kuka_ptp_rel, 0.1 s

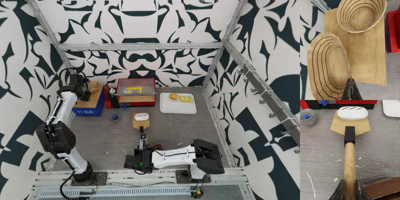R joints 84 90 56 -40 49 73, 155 -10 108, 76 10 -64, 10 -99 -4, 19. L joints 6 103 99 -52 -13 18, 457 395 219, 52 29 -80, -3 -93 -36, 2. Camera -120 -47 884, 63 -1 -78, -2 -100 0

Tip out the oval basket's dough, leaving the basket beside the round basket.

R: PTP_REL {A1 0.06, A2 0.20, A3 0.09, A4 -0.08, A5 0.10, A6 0.11}
R: GRIP(0.0)
L: PTP_REL {A1 0.06, A2 0.38, A3 0.05, A4 0.46, A5 -0.29, A6 0.18}
L: GRIP(0.0)
